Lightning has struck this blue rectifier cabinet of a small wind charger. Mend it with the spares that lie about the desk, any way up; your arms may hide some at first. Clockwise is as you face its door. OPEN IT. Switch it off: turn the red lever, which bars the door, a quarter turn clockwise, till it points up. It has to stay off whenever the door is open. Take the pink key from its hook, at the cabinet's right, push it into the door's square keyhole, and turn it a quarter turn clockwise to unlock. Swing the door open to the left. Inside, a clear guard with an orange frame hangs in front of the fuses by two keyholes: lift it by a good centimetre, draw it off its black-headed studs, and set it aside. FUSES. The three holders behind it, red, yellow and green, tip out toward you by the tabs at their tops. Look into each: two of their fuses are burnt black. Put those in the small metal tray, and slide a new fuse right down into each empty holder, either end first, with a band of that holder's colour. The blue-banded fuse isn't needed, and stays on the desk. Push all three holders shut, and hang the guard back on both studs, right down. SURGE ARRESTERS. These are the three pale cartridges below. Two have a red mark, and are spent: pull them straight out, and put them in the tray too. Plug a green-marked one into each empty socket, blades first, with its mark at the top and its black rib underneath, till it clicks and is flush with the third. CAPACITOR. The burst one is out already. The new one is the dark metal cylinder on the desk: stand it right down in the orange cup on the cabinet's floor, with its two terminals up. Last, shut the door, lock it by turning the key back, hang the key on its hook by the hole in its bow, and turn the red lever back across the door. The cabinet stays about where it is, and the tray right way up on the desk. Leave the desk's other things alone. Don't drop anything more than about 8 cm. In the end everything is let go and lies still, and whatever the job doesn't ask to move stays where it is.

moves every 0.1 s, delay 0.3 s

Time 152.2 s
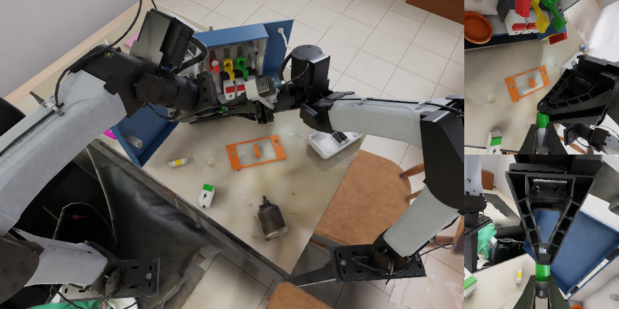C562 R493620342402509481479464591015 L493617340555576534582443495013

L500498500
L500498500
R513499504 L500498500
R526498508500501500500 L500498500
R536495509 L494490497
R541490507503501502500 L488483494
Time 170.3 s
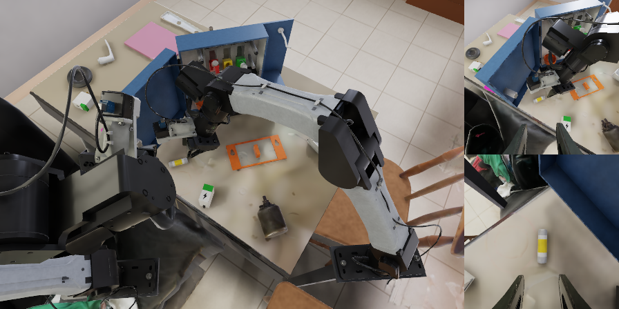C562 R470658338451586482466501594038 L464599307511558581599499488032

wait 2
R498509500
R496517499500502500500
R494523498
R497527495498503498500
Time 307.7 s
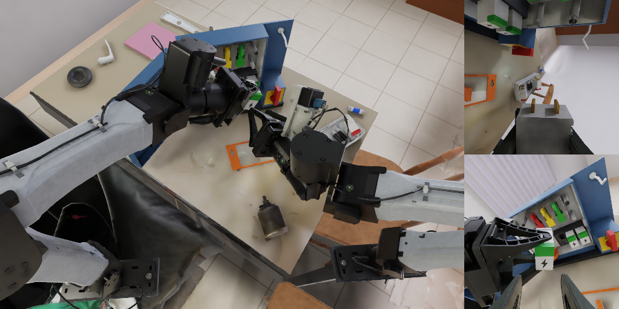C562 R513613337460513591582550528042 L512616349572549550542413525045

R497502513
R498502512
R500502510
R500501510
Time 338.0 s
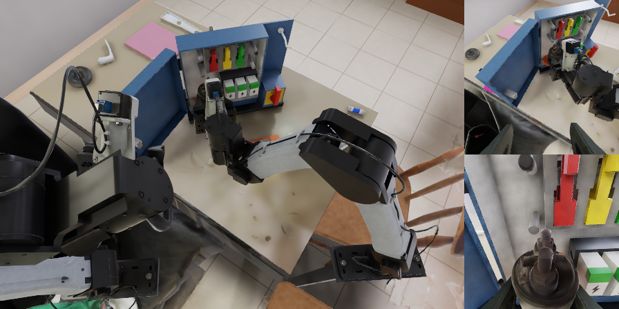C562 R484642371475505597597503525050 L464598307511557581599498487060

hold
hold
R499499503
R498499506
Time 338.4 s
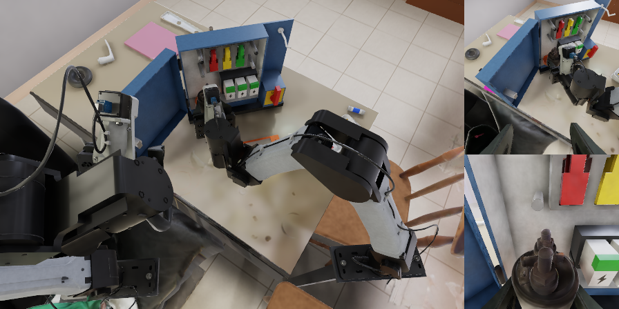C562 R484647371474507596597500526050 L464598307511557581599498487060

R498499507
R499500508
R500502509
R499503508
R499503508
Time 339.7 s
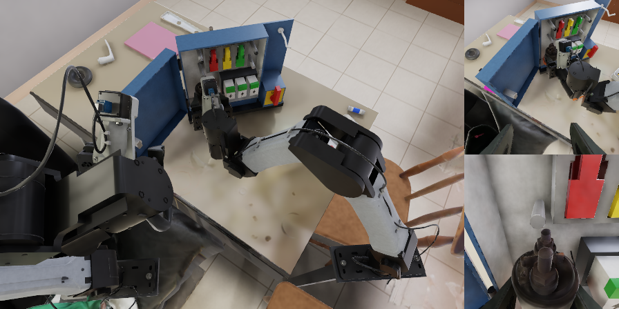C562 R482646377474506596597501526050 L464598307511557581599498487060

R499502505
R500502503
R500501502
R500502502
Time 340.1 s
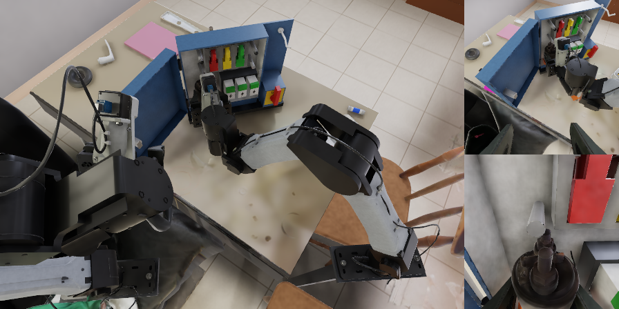C562 R482646379474506596597501526050 L464598307511557581599498487060

R500501502
hold
hold
hold
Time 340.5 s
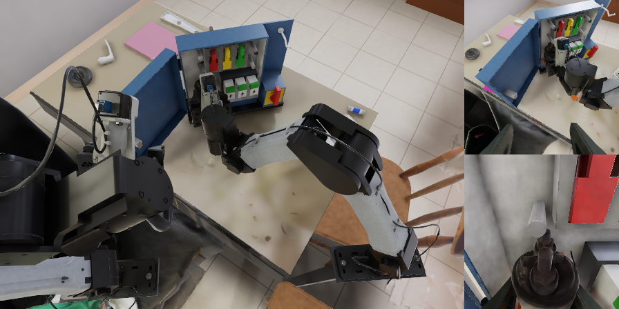C562 R481646379474507596597500526050 L464598307511557581599498487060

hold
R501504498
R501506497
R501506497
R502507497
R502508496
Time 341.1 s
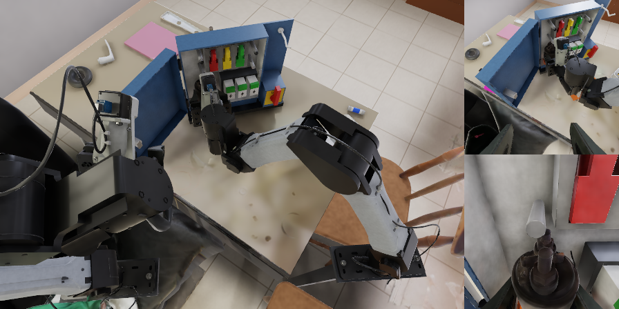C562 R481647380474507596597500526050 L464598307511557581599498487060

R503509495
R504511495
R504512494
R505514494
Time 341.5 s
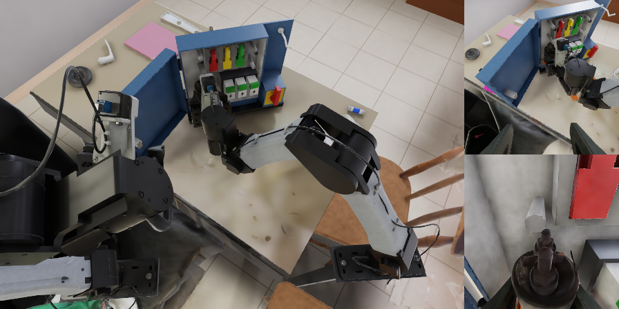C562 R481647380474506596597501526050 L464598307511557581599498487060

R505514494
R505514494499500497490
R505514493498500497490
R505514493498500497490
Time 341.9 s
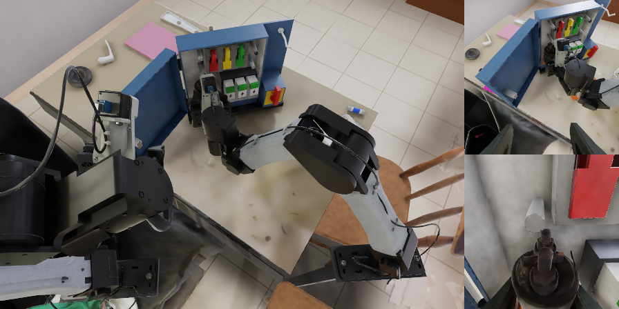C562 R481647380474505596597502526050 L464598307511557581599498487060

R505514494498500497490
R505514494498500496490
R505513494498500496490
R505513495498500496490
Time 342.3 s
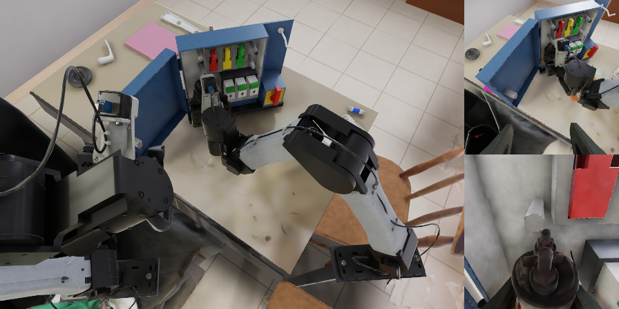C562 R481647380474504596597502526050 L464598307511557581599498487060

R505512496498501497490
R504511498498501497490
R504506499
R505505500
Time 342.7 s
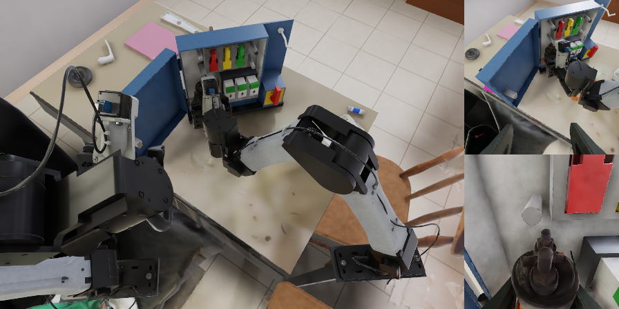C562 R482648379474504596597502526050 L464598307511557581599498487060

R504506502497502498490
R504507504495502497490
R503505505494502497490
R501505504493502498490
R501505503495502499490
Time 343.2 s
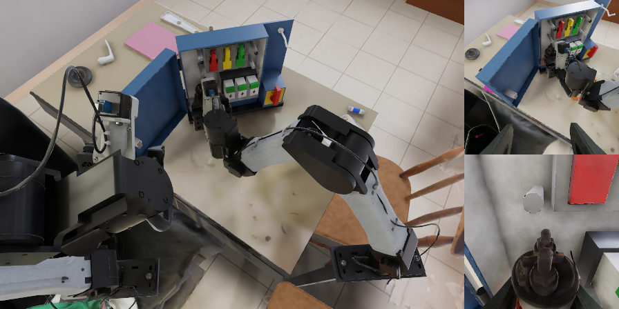C562 R482649379473506596596500527050 L464598307511557581599498487060

R502505503497502501490
R502505502
R502505502
R502505503
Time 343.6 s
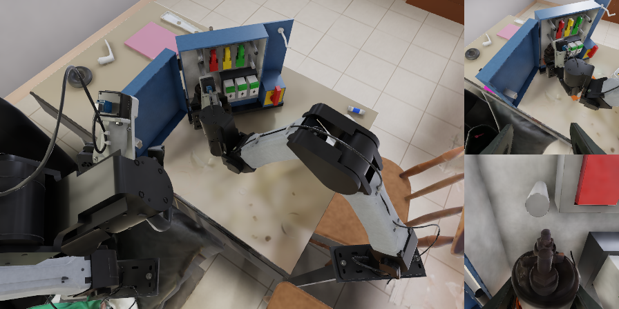C562 R482650379473511596596499527050 L464598307511557581599498487060

R501505502
R501504502
R501504502
R501504501
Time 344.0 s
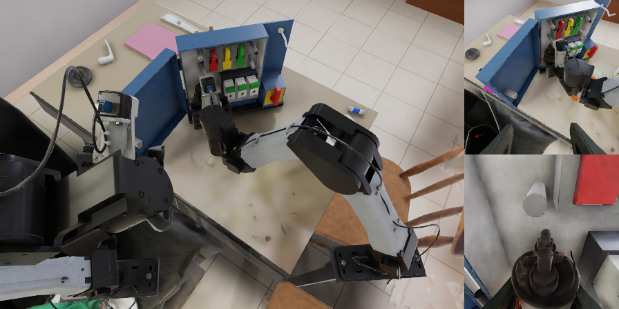C562 R482650379474512596596500526050 L464598307511557581599498487060

R501504501
R501504501
R501504501
R500504501
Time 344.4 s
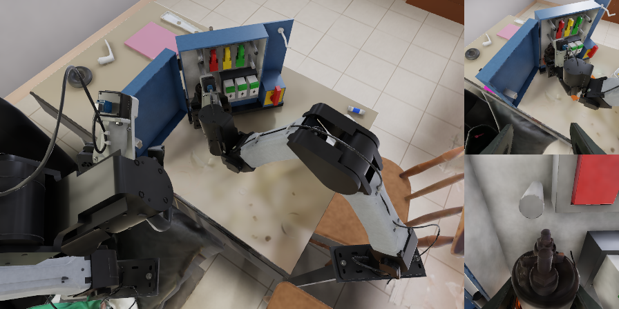C562 R482650380475512596597500525050 L464598307511557581599498487060

R500504501
R499504499500499500515
R497504496500499500515
R498503490500500500510
R500503483
R503502478
R503499473
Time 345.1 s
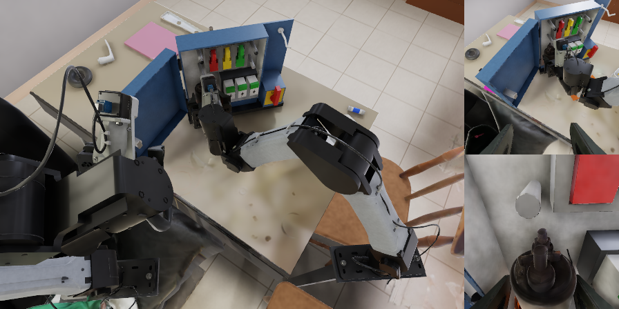C562 R482650380475512596597501525064 L464598307511557581599498487060

R502489469
R503480470503499503500
R503474473503499504500
R502474477503499504500
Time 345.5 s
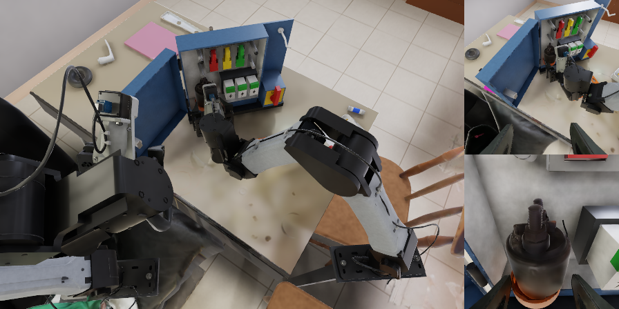C562 R484655375477516596597498524064 L464598307511557581599498487060

R502476479503499504500
R501479481503499503500
R501481483503499503500
R500481484503499503500
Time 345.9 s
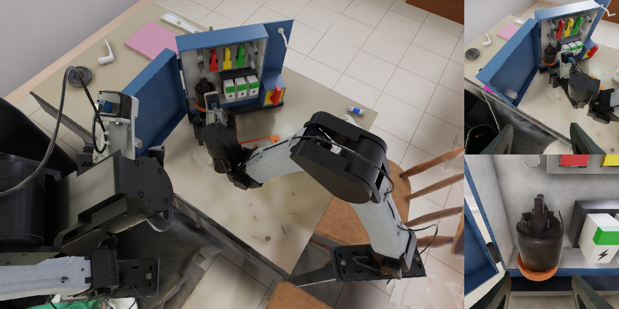C562 R486654368476516596597499524064 L464598307511557581599498487060

R500480484503499503500
R500480484503499503500
R500479485503499504500
R499481488503499504500
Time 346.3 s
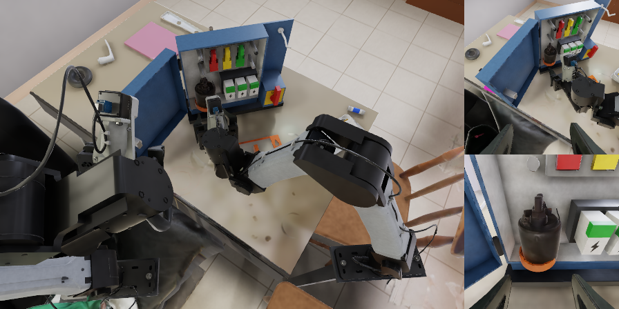C562 R486653365476515596597498524064 L464598307511557581599498487060

R498482491502499503500
R498483492502499503500
R498483492502499503500
R498483492503499503500
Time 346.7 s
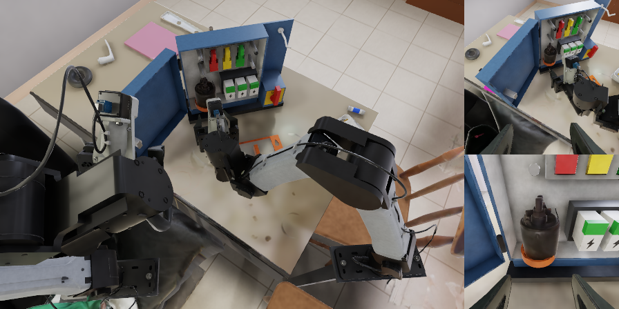C562 R487652363476515596597499524064 L464598307511557581599498487060

R498486494502499502500
R499493496
R500498498
hold
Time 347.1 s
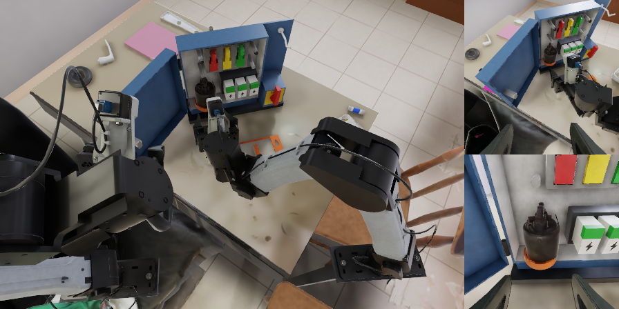C562 R486649362476513596597501524064 L464598307511557581599498487060

hold
hold
hold
hold
hold
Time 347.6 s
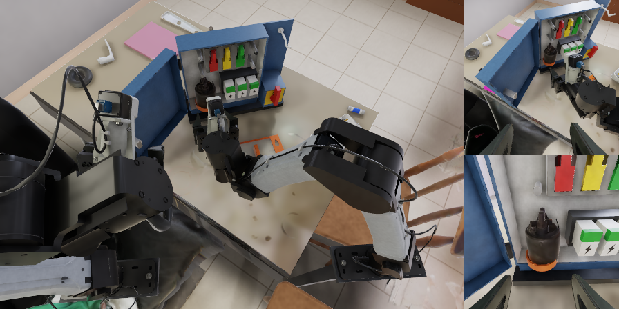C562 R486648361475512596597501525064 L464598307511557581599498487060

R507502499493500498500
R514504498486500496500
R516498497482500500500
R513494496481500505500
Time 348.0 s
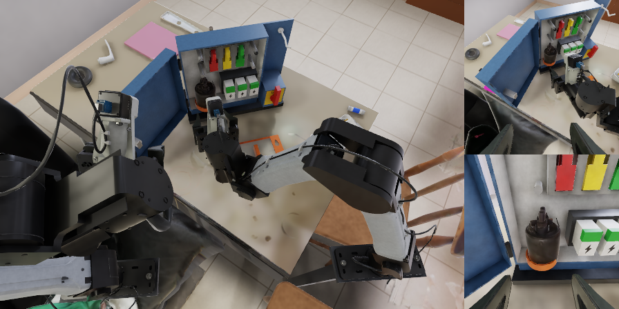C562 R487649361476515596597498525064 L464598307511557581599498487060

R512496498480501506470
R510498498479501506470
R506495499479502507486
R503491500480502509500
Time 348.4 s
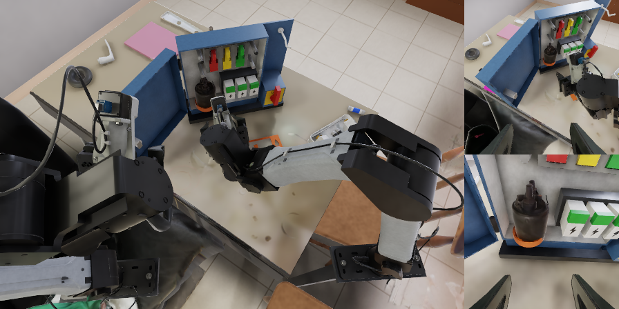C562 R494651357480537591596490526056 L464598307511557581599498487060

R501490500480502509500
R502492499480502507500
R502494499479502506500
R502494499479502506500
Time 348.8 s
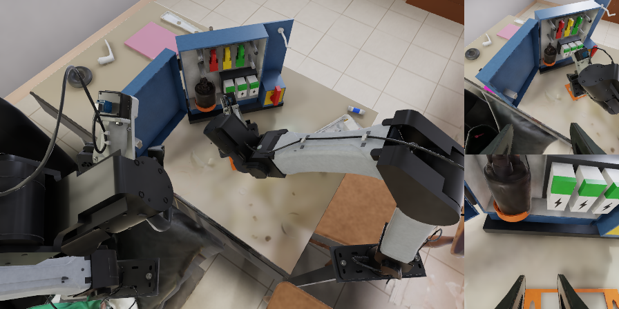C562 R501654354485560579596490526035 L464598307511557581599498487060

R503494498479502506500
R503494498479502505500
R503495497479502504500
R502496497479502504500
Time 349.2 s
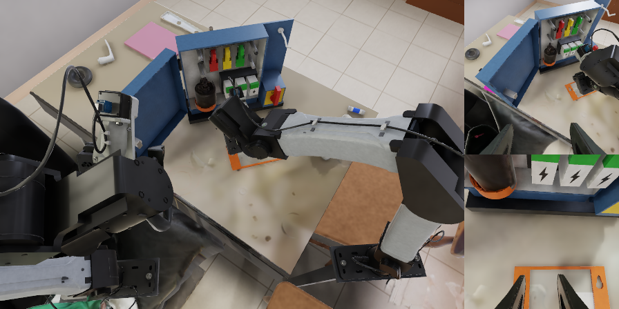C562 R506655351489576565596491527035 L464598307511557581599498487060

R503500497478502502500
R504505496477502501500
R502510497478501500500
R501512497480500500500
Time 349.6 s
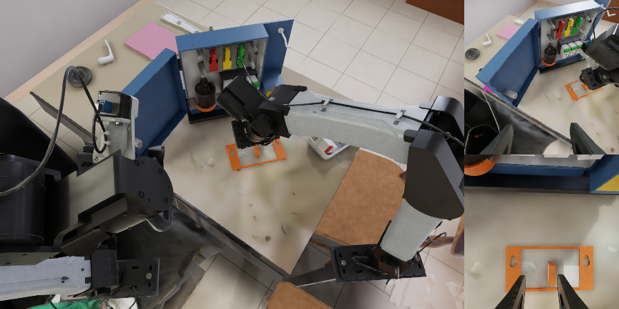C562 R513653347493590543596494527035 L464598307511557581599498487060

R499511499483500501500
R496509501488500502500
R496508502490500502500
R498508501489500500500
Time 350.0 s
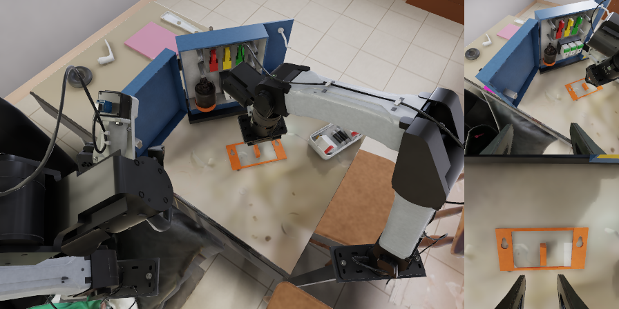C562 R517653344498597522597497526035 L464598307511557581599498487060

R501509502488501500500
R501510503488501500500
R499509503490501500500
R496509504493501501500
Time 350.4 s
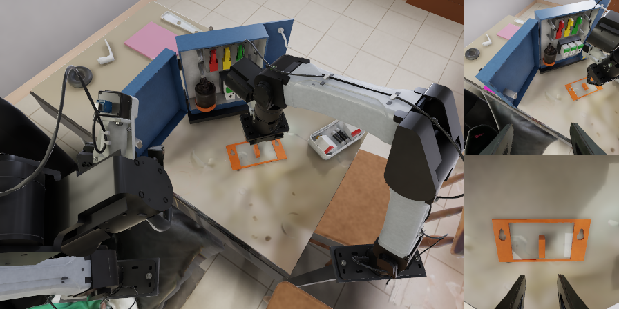C562 R519653343498599513597498526035 L464598307511557581599498487060

R494508505496501502500
R495508505496501502500
R495508505497501501500
R495508506497501501500
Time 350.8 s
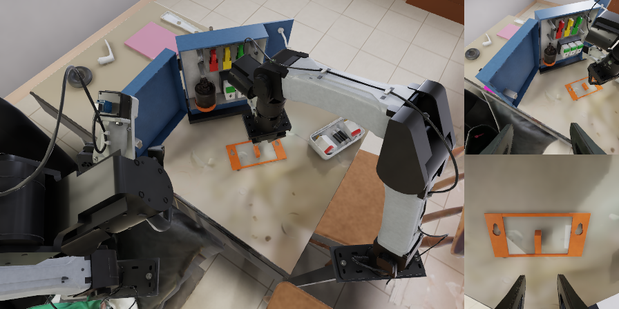C562 R520654342500600505597499526035 L464598307511557581599498487060

R497507504
R498504502
R499500501
R499500501
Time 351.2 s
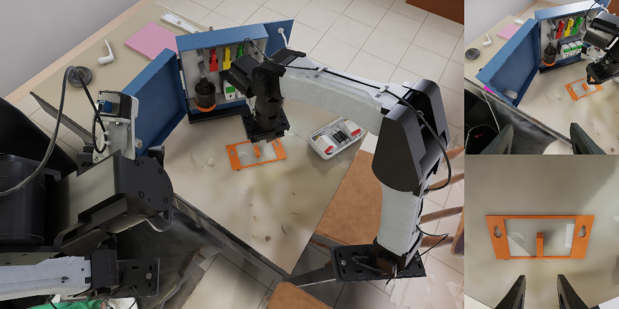C562 R519655343499600503597500526035 L464598307511557581599498487060

hold
hold
hold
hold
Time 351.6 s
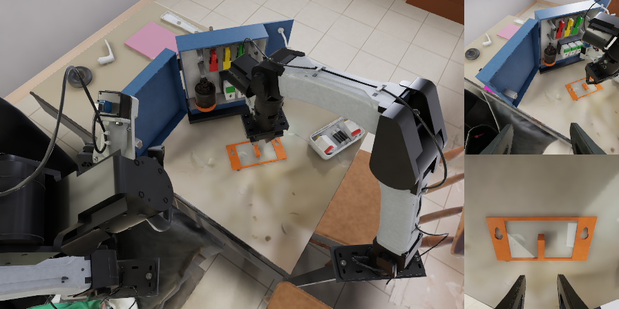C562 R519656343498600502597501525035 L464598307511557581599498487060

hold
R500509501
R499517501
R500524500
R504527496
R506526494498500498500
R506522495
R506518494
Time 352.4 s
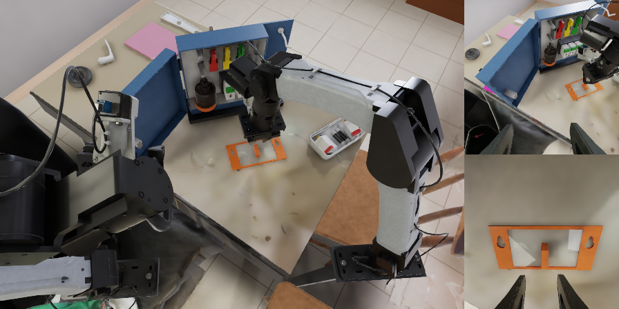C562 R517659345497600504597502525035 L464598307511557581599498487060

R505517494498500498500
R505514494498500497500
R506515494498500497500
R505515494
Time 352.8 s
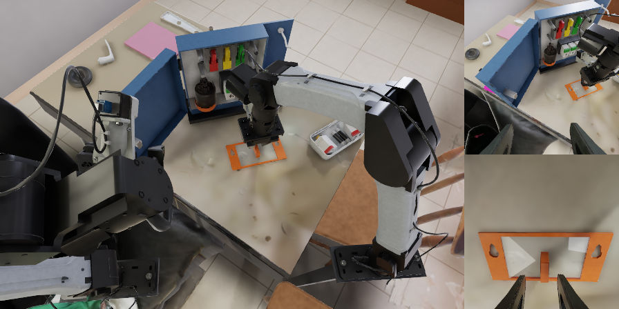C562 R517664345496600504597502525035 L464598307511557581599498487060

R505516494
R506515494
R506512493498500498500
R506510494
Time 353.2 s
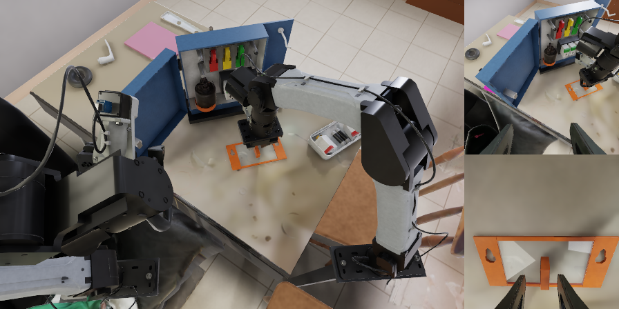C562 R517666345497600504597502525035 L464598307511557581599498487060

R505508494
R505508494
R505508494
R504506495
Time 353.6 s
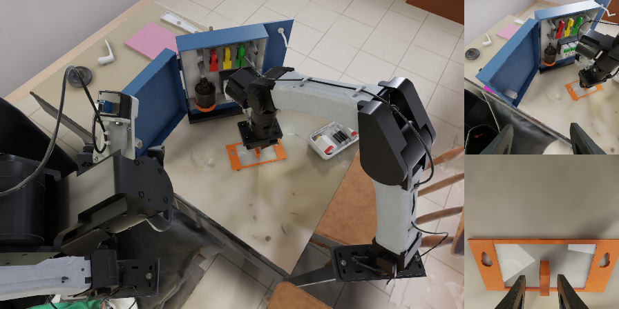C562 R517668345497600503597502525035 L464598307511557581599498487060

R502503497
hold
hold
hold
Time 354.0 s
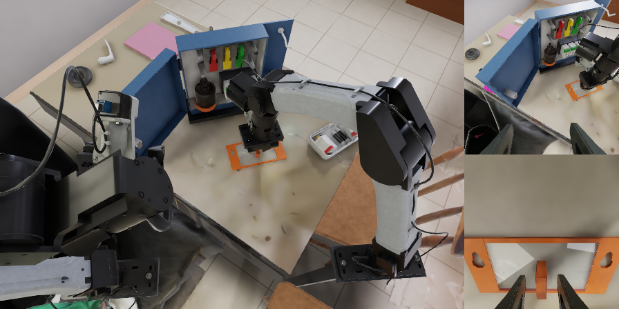C562 R519670344498600502597501525035 L464598307511557581599498487060

R500499500500500500466
R500499500500500500466
R500499500500500500489
R500499500500500500492
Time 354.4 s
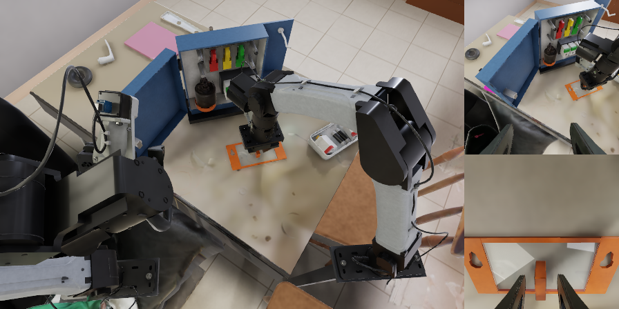C562 R519670344499600502597501525023 L464598307511557581599498487060

R500499500500500500491
R500499500500500500491
R500482500
R500466500
R494454504507499503491
R485447511516499507491
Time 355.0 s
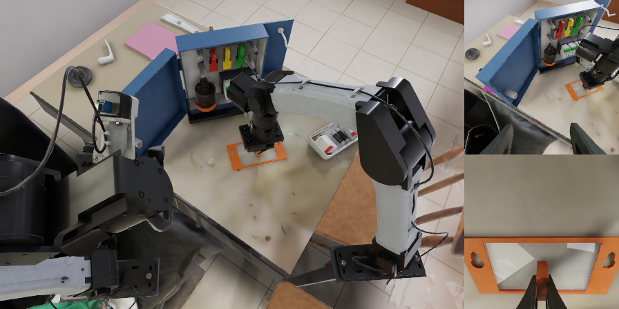C562 R519670343499600501597501525010 L464598307511557581599498487060

R485448514524499509491
R485451514528500509491
R490459511528502508491
R497467509526503506491
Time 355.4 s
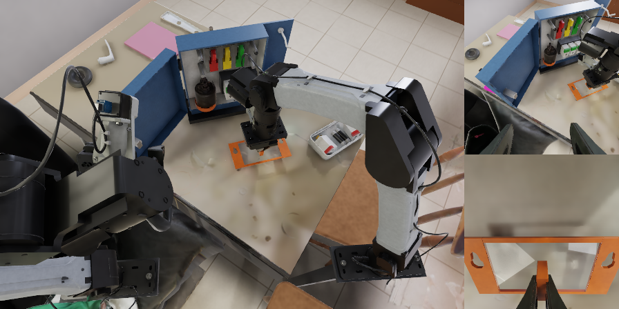C562 R519662343499600504596500526010 L464598307511557581599498487060

R499470509527504505491
R499467510527504505491
R498464510528504506491
R498464511528504506491
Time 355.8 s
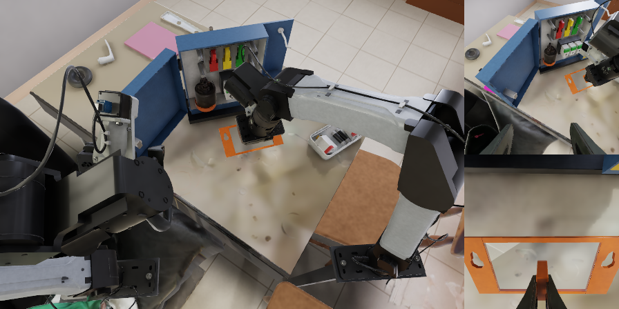C562 R514653346488594531596502529010 L464598307511557581599498487060

R500464510528504506491
R501464509528504506491
R502464509528504505491
R502463509528504505491
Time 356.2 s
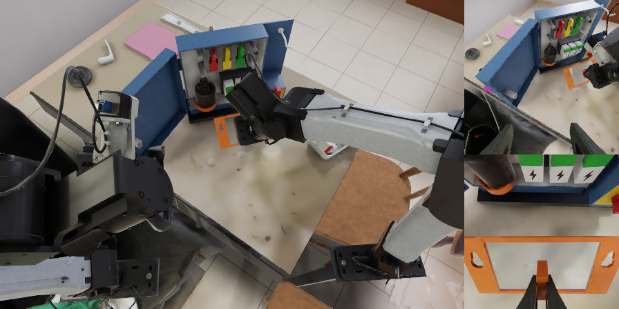C562 R511647348482584552596502529010 L464598307511557581599498487060

R502464508528504504491
R503464508527504504491
R504464507527504503491
R504464506527505503491
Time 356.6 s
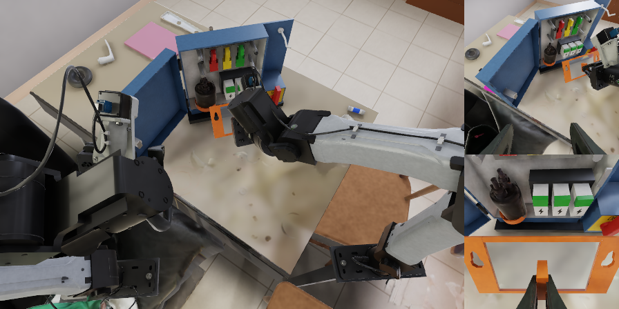C562 R507640351475562575596503529010 L464598307511557581599498487060

R504465505526505503491
R504466504526505503491
R504470504525505501491
R503477503524504499491
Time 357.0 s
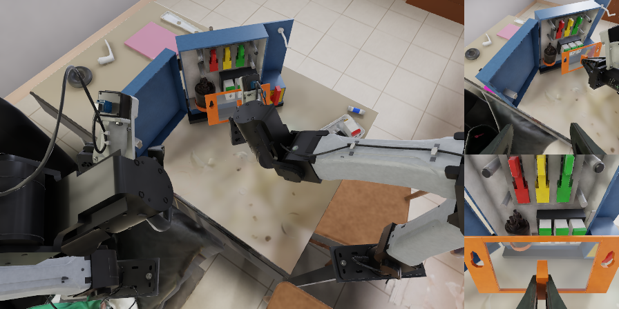C562 R505631354472536589596504529010 L464598307511557581599498487060

R501490510518504496491
R500498515512504493491
R499498517508503494491
R500494518506503497491
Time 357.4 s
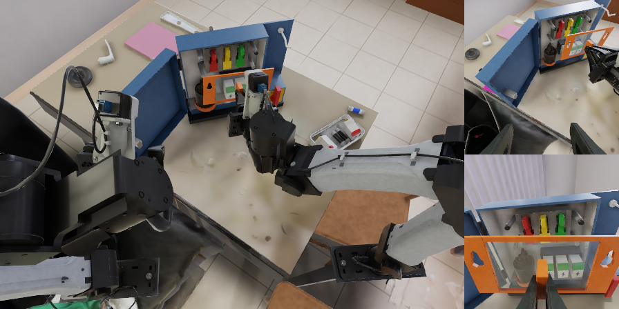C562 R503620356472505596596507528010 L464598307511557581599498487060

R498490516504501499491
R494487514503500501491
R493483513503500503491
R492484512503499504491
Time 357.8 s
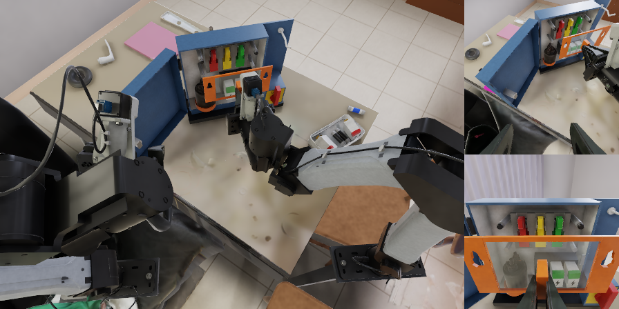C562 R504623360475500597597498525010 L464598307511557581599498487060

R493486512503499503491
R493487512502499503491
R494485510503499503491
R494484507503500504491
